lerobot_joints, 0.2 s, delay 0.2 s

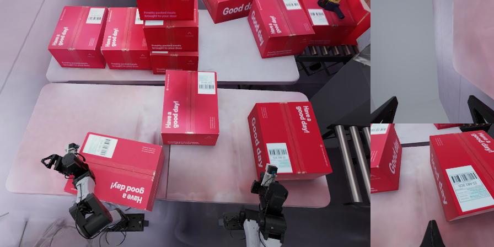R joints -11 29 55 -60 0 0, 182 -346 287, 82 -16 -55, -20 -98 -1, 0. L joints 36 85 39 29 -41 81, 260 638 202, 20 96 -22, -8 -20 -98, 94. Camera -17 0 1248, 42 -1 -91, -1 -100 1
{"right_j1.pos": -11.3, "right_j2.pos": 28.9, "right_j3.pos": 54.8, "right_j4.pos": -59.6, "right_j5.pos": 0.1, "right_j6.pos": 0.3, "right_grip.pos": 0, "left_j1.pos": 36.3, "left_j2.pos": 85.0, "left_j3.pos": 38.8, "left_j4.pos": 29.4, "left_j5.pos": -40.8, "left_j6.pos": 80.6, "left_grip.pos": 100}

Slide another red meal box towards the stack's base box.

{"right_j1.pos": -11.3, "right_j2.pos": 28.9, "right_j3.pos": 54.8, "right_j4.pos": -59.6, "right_j5.pos": 0.1, "right_j6.pos": 0.3, "right_grip.pos": 0, "left_j1.pos": 32.5, "left_j2.pos": 80.0, "left_j3.pos": 35.0, "left_j4.pos": 26.5, "left_j5.pos": -42.5, "left_j6.pos": 80.5, "left_grip.pos": 100}
